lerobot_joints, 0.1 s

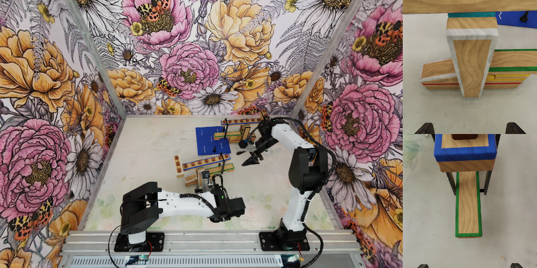R joints 6 114 92 -78 -45 -102, 332 -152 127, -19 69 -69, 97 24 -3, 64. L joints -79 103 71 -63 -53 -95, 192 32 119, 78 20 -60, 24 -97 -1, 55. Camera -124 54 866, 64 -1 -77, -1 -100 1
{"right_j1.pos": 5.6, "right_j2.pos": 114.0, "right_j3.pos": 92.4, "right_j4.pos": -78.1, "right_j5.pos": -45.4, "right_j6.pos": -101.7, "right_grip.pos": 69, "left_j1.pos": -78.6, "left_j2.pos": 103.1, "left_j3.pos": 71.0, "left_j4.pos": -62.5, "left_j5.pos": -53.4, "left_j6.pos": -94.7, "left_grip.pos": 60}

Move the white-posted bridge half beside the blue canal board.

{"right_j1.pos": 5.6, "right_j2.pos": 114.0, "right_j3.pos": 92.4, "right_j4.pos": -78.1, "right_j5.pos": -45.4, "right_j6.pos": -101.7, "right_grip.pos": 69, "left_j1.pos": -77.3, "left_j2.pos": 104.5, "left_j3.pos": 70.2, "left_j4.pos": -59.2, "left_j5.pos": -59.8, "left_j6.pos": -94.2, "left_grip.pos": 61}
